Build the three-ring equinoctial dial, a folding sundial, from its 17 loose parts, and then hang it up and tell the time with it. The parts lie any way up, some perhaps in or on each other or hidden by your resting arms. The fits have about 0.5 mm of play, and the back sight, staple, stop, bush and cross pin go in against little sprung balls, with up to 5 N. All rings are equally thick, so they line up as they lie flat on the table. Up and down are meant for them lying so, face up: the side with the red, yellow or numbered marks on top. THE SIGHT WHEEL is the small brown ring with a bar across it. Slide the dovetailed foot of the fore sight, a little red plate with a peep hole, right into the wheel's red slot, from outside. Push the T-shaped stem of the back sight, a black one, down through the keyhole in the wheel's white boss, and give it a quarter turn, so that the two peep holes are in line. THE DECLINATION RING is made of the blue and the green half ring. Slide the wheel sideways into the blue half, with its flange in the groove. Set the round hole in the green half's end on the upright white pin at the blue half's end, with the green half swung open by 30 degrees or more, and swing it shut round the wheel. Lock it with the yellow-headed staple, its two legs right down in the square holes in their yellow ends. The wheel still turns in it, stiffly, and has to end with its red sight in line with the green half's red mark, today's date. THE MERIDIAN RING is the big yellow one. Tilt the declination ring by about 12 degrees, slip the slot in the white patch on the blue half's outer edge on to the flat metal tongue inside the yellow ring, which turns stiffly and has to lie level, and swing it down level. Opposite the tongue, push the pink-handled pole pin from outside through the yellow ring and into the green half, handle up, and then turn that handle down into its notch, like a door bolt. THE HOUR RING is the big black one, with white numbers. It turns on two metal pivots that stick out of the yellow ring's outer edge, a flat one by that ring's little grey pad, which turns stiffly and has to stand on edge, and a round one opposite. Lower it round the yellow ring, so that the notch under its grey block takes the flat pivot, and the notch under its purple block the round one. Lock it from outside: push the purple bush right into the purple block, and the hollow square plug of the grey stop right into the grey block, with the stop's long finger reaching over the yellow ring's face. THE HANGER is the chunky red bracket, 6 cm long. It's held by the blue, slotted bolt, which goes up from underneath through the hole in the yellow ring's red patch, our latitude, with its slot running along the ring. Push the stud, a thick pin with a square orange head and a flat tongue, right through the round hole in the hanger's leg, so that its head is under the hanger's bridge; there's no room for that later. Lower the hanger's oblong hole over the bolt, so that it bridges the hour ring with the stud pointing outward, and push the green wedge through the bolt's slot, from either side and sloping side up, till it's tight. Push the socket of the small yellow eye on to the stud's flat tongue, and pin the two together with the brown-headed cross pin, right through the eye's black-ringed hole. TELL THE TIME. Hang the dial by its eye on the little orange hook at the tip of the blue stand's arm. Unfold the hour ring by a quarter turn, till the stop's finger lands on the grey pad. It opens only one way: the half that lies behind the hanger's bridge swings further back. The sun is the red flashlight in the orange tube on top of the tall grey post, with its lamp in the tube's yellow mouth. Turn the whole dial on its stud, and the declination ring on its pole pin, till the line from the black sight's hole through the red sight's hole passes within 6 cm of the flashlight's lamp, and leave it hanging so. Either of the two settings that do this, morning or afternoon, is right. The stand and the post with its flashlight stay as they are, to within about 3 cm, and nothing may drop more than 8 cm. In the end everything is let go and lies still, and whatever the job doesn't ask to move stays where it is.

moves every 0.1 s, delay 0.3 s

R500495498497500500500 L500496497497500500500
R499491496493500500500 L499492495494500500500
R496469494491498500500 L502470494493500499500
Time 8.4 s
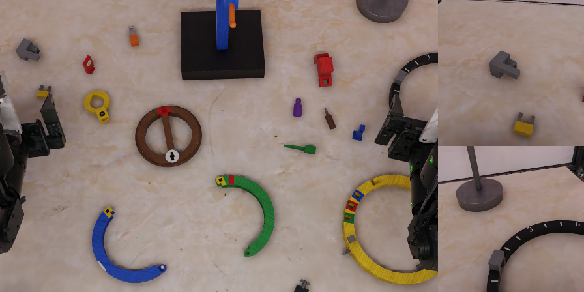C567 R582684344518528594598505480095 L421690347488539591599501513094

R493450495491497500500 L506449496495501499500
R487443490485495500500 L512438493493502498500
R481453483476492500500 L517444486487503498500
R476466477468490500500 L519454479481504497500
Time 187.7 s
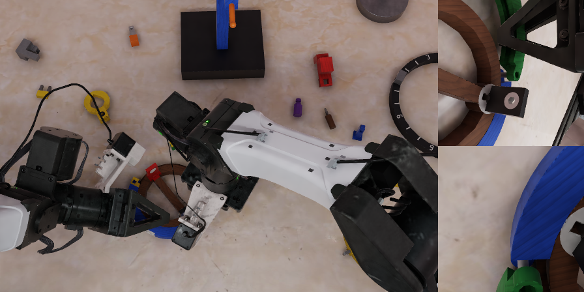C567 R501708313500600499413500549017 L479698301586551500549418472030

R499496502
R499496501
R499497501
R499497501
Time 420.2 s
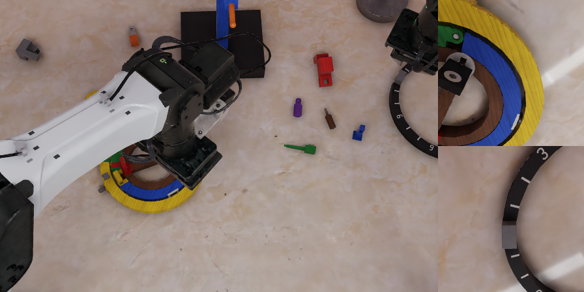C567 R579687364508599515587500452027 L486692319499600499577500436065

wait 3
R500509502500500500500 L502508501
R500517505501500500500 L502516502501499499500
R501526506 L502525501
R502534505 L502530501
R502537504 L503528502
R502537505 L503527504
R501532503 L503521504
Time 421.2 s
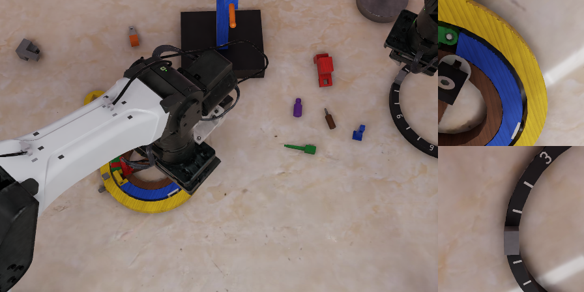C567 R579689365508598516587501451027 L485696319499600499577500437065

R501530502 L503520503
R501528502 L502520502
R501528501497499500500 L501521500498499502500
R501529500496499500500 L500522499497499502500
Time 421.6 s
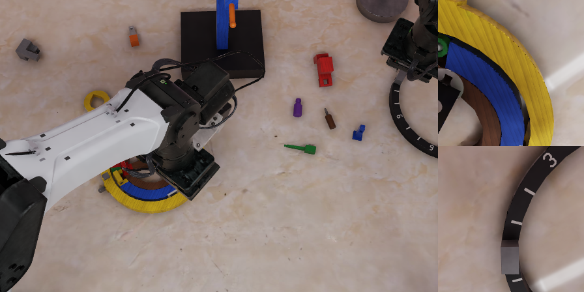C567 R579695366508598517587501451027 L485701319501600501577500437065

R501527498496499500500 L500518499497499502500
R501526497496499500500 L499518499498499502500
R500526497496499500500 L499518499
R500525497496499500500 L499517499
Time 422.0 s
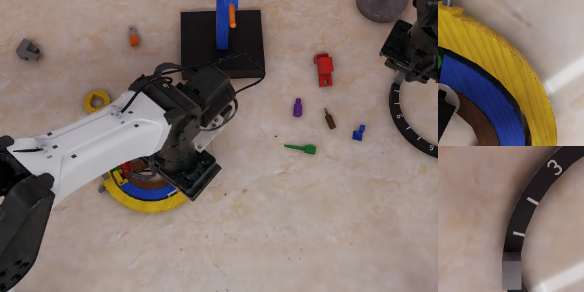C567 R580697367508598518587501451027 L486704320501600501578500437065

R500527496496499500500 L499518498497500502500
R500528496496499500500 L499518498497500502500
R500526496496499500500 L498517498497500502500
R500523496496499500500 L498515497497500502500
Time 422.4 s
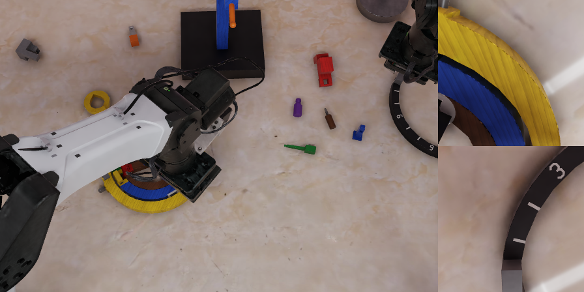C567 R580699367508598518587502451027 L486706320501600501578500438065

R500521496496499500500 L498513498497500502500
R500520495496499500500 L499512498497500502500
R500520495496499500500 L499512498497500502500
R500520495496499500500 L499512498497500502500
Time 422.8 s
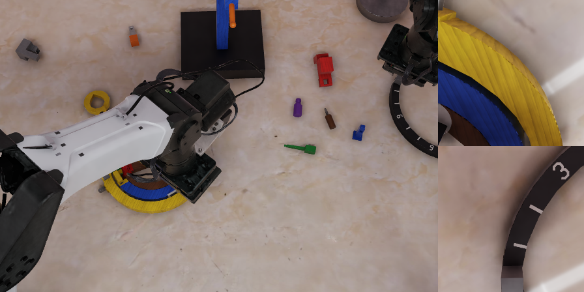C567 R580701367508598518587501451027 L486707320501600501578500438065

R500518496496499500500 L499509498
R500511497 L500504500
R500503499
hold
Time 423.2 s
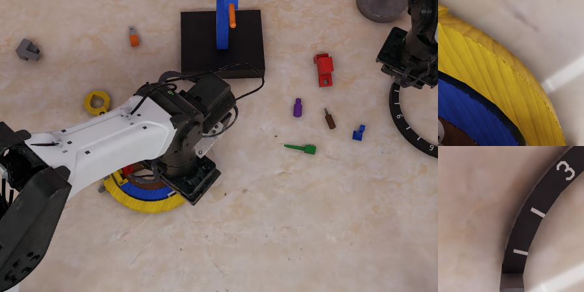C567 R580704367508598516587501451027 L485710319499600499578500438065

R500498501
R499498501
R499498500
R500498500
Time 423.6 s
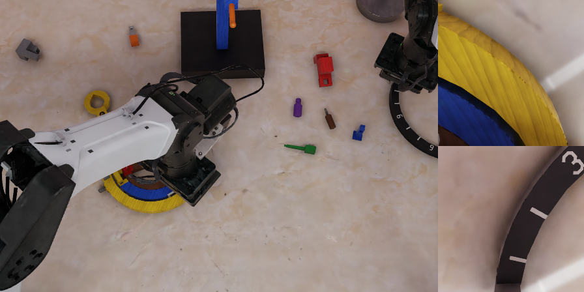C567 R580706366508599514587500451027 L485711319499600499578500438065

R500498500
R499498500
R499498500
R499498500
R499498500501500501479 L501499501501500500472
R500498500501500501479 L501499500501500500472
R500498500501500501491 L500499500500500500485
R500497500500500500493 L499500500500500500491
R500497500500500500493 L499500500500500500491
R500497501500500500493 L500500500500500500491
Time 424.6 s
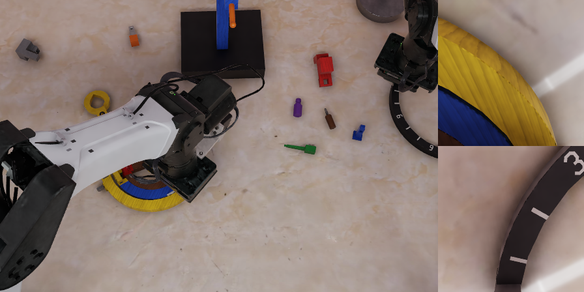C567 R580706366508599514587500451014 L485710319499600499578499438048

R500497501
R500497501
R500497501
R500498501
R500493500 L498494499
R500490499 L497489498500500501490
R500483499 L499479498
R500477500 L500469498501502501490
R500472502 L510468491501506500490
R500470504 L518472482502511499490
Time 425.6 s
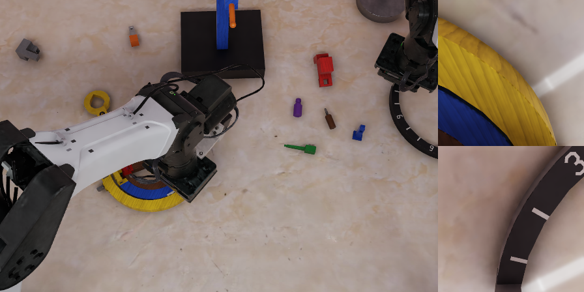C567 R580706366508599513588500452014 L485710319499600498578500438048

R500477503 L526477471502516499490
R501486501 L530480467502519499490
R500493499 L527482471502517499490
R501495499 L526483473503517499490
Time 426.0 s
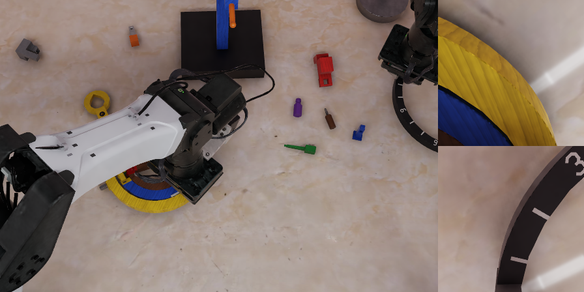C567 R580700367507599514588500452014 L489707316498600497575500434048

R500494501 L527483474503517498490
R500494501 L526484475503517498490
R500494502 L528485474502517498490
R500495502 L529487475502517499490
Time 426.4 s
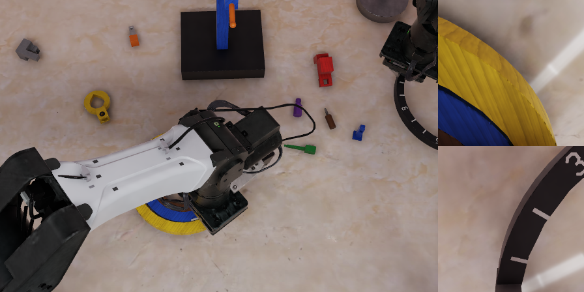C567 R580698366507599513588500452014 L497706306497600497563499422048

R500496502 L527489477502516499490
R500498501 L522498480501514500490
L515505483501511501490
L510506489501509501490
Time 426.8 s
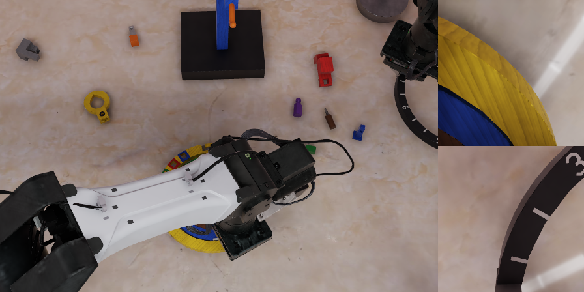C567 R580697366507599514588500452014 L508703296500600499547499412048

L506507495501506501490
L505507500502504499490
L503507502502502499490
L502506502
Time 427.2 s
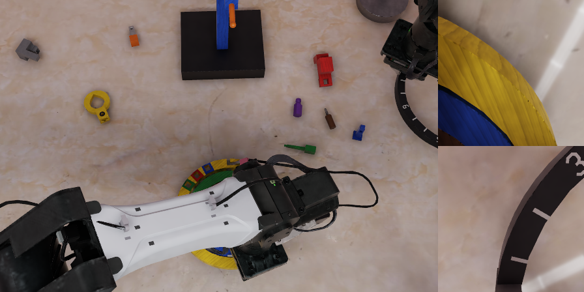C567 R580697366507599514588500452014 L512705289498600498537499407048

L499508500
L497510499
L496509499
L496509499
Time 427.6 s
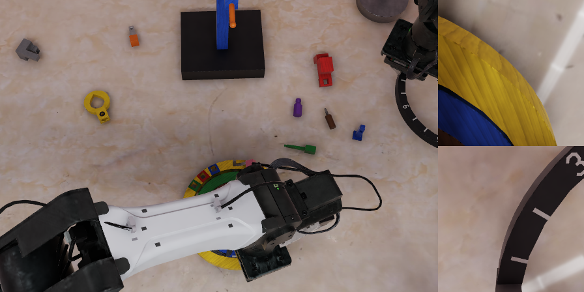C567 R580697366508599514588500452014 L514707290500600499536499407048

L496509499
L496507499
L496506499
L497503499
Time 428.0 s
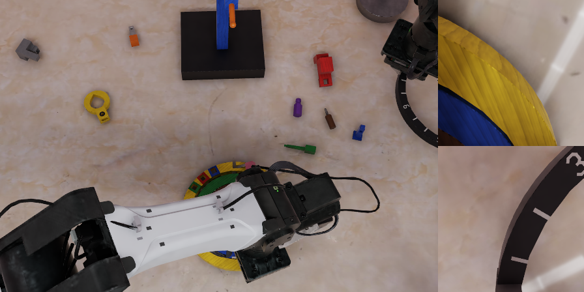C567 R580697366508599514588500452014 L514709290500600499536499407047

L497502499
L496502499
L497502499
L497502499
L497502500
L497501500
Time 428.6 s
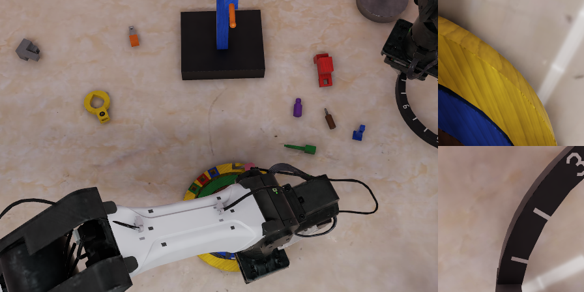C567 R580697366508599514587500451013 L514710290500600499536499407047

L497501500
L496501500
L497501500
L497501500
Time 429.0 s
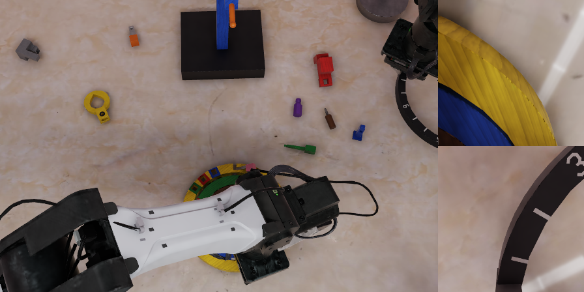C567 R580697366508599514587500451013 L514710289500600500535500406047

L497501500
L497501500
L497501500500500502519
L497501500500500502519
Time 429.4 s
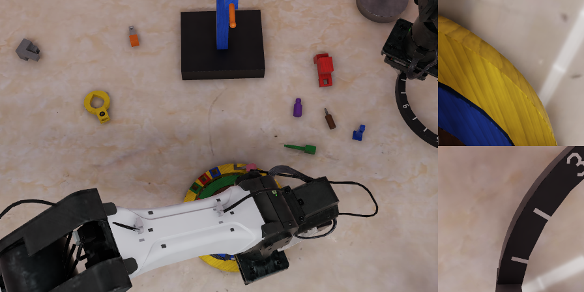C567 R580697367508599514587500451013 L514710289500600500535500406047

L499500500499500501513
L501500498
L501500497
L502500496
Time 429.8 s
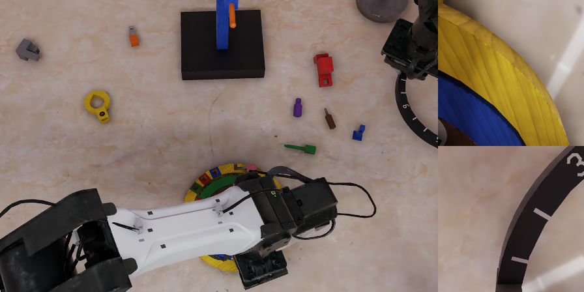C567 R580697367508599514587500451013 L513711290499600502535502406065

L500494496
L499488496497500501500
L503478499
L508469501500499497500
L502465505502496494500
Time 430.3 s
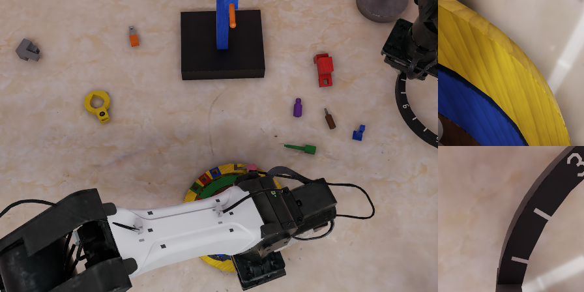C567 R580697367508599514587500451013 L512711290497600501534502406065

L492463507504493492500
L478464508505490491500
L467468510506487490500
L465476511507486490500
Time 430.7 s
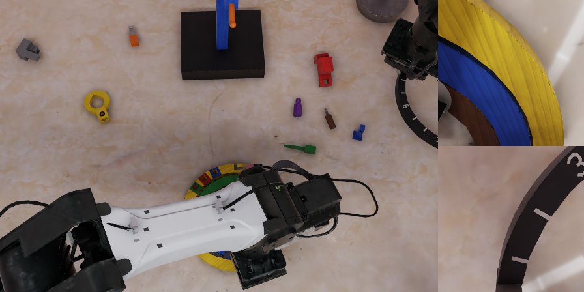C567 R580697367508599514587500451013 L511706289495600500534502406065

L467480512508485489500
L470481513509485489500
L469480515510485488500
L482483515509488490500
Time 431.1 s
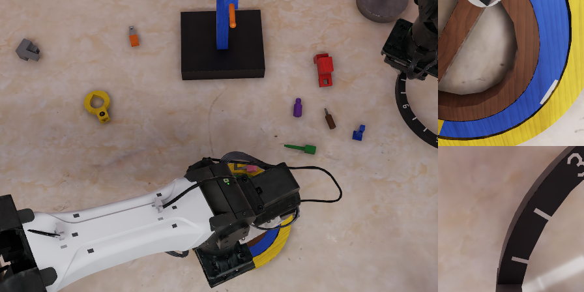C567 R580697367508599514587500451013 L498699289498600501543502410065

L480483514509489490500
L477484514509488490500
L466484513509486490500
L478484513508489491500
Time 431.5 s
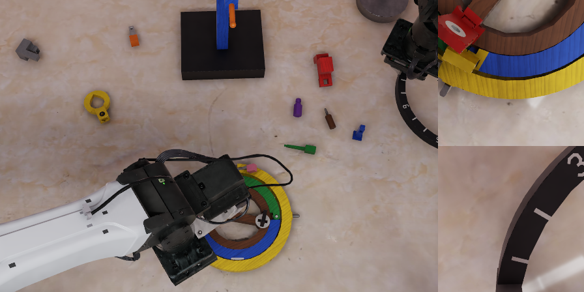C567 R580697366508599514587500451013 L486696290503600505553503415065

L478484513509489492500
L474486512508489492500
L463485511509487492500
L476485511508491492500
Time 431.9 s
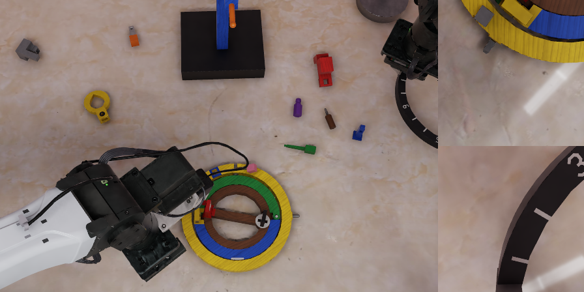C567 R580697366508599514587500451013 L476693292507599510562504421065

L477486510508492493465
L473488509508492493465
L464487509508490492482
L462483509509490491500
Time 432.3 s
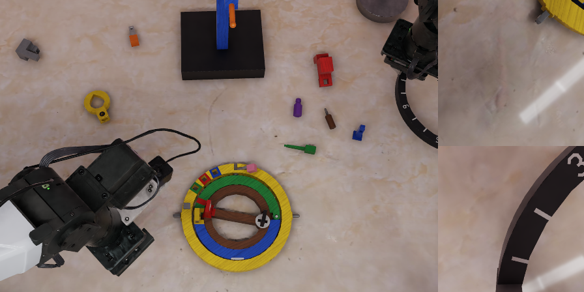C567 R580697366508599514587500451013 L465690294510598516571504430057

L463483509509491491500
L464486508508492491500
L467487507508493492500
L473488507507494493500
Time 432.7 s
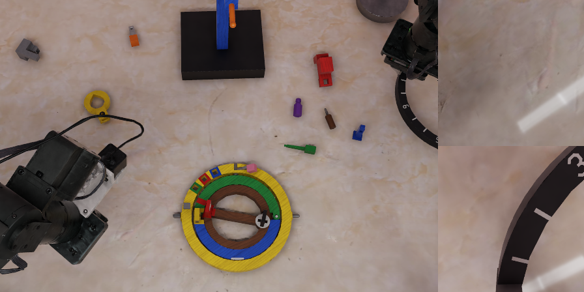C567 R580697366508599514587500451013 L452687297512597523580504440031

L480489506507496494500
L485490506507497494500
L488491506507498495500
L494492506507500495500
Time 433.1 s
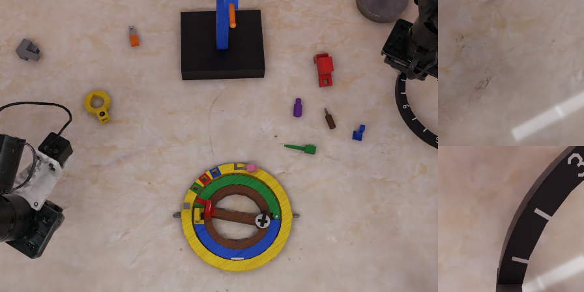C567 R580697366508599514587500451013 L440685298514595528587502451031

L496492507507500496500
L496492507507500496500
L495492508507498497500
L495492508507498497500
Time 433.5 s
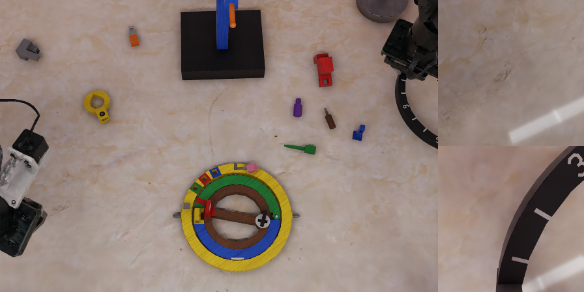C567 R580697366508599514587500451013 L434683299515594531590500455031

L495491508507498497500
L494491508507498497500
L496491508507499497500
L500491508507500497500
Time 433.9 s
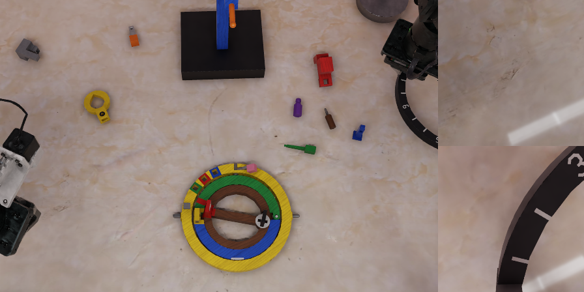C567 R580697366508599514587500451013 L432683299515594532590500457031

L502491508507501498500
L502491508507500498500
L502491508507500498500
L502491508507500498500
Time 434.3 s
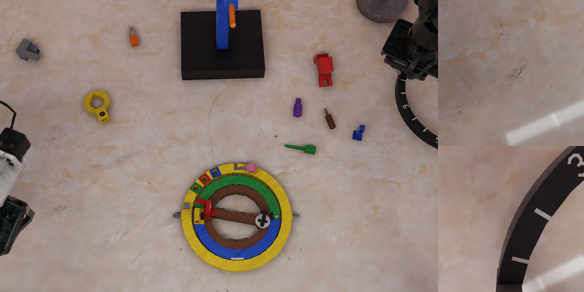C567 R580697366508599514587500451013 L430683299515594532591499459031

L502492508506500498500
L501494507505500499500
L500496506504500499500
L500497504
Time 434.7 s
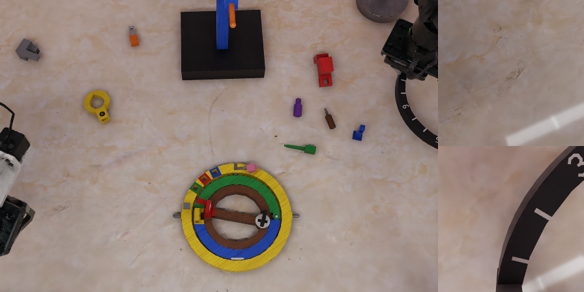C567 R580697366508599514587500451013 L430682299517593534591499459031

L500498503
L500500501
hold
hold
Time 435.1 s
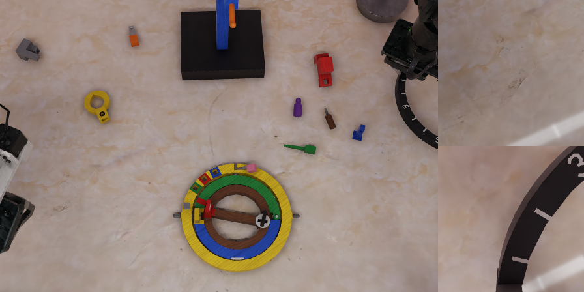C567 R580697366508599514587500451013 L430681301518591538591499459031

hold
R499496490501498500490
R498491479501497499490
R497485468500496499490
R496479467502495499490
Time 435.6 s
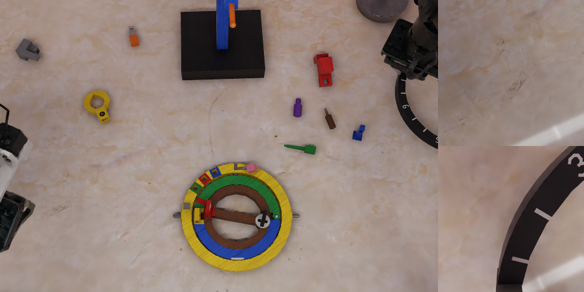C567 R580697366508599514587500451013 L430681301518591538591500459031

R494479466502494498490
R494488477501494498490
R490491478500494498490
R487494474499494498490
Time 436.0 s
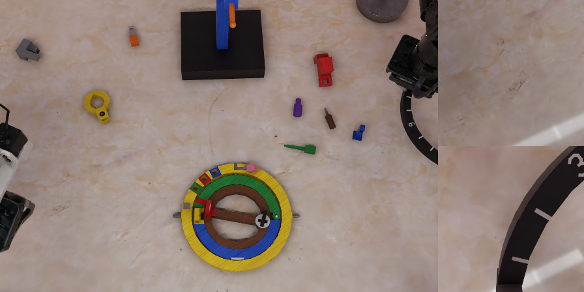C567 R580692355508599514588499453013 L430681301518591538591500459031

R484494463498493497490
R487492473499495498490
R485492475500495498490
R482495473499496497490
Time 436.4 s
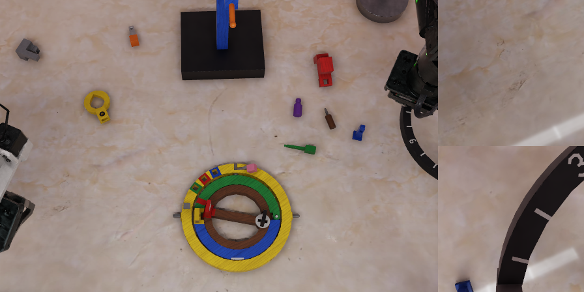C567 R576689345508599515590499457013 L430681301518591538591500459031

R476498465497495497490
R481497475498497498490
R482497476498498498490
R479500474498498497490
